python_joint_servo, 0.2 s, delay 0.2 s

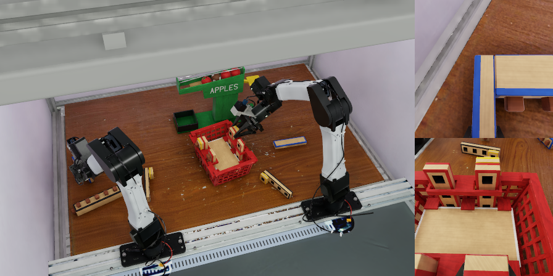R joints 18 110 74 -42 -59 -76, 321 -60 113, -14 84 -52, 99 16 0, 31. L joints 28 101 41 13 1 2, 369 495 23, 63 30 -72, 43 -90 0, 15. Camera -598 311 1164, 65 -19 -74, -27 -96 1
right.servo_j([0.323, 1.922, 1.299, -0.736, -1.027, -1.322])
right.gripper.move(0.031)
left.servo_j([0.486, 1.754, 0.722, 0.233, 0.024, 0.027])
left.gripper.move(0.015)

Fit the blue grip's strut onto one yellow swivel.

right.gripper.move(0.000)
left.servo_j([0.485, 1.649, 0.770, 0.091, 0.023, 0.026])
left.gripper.move(0.000)
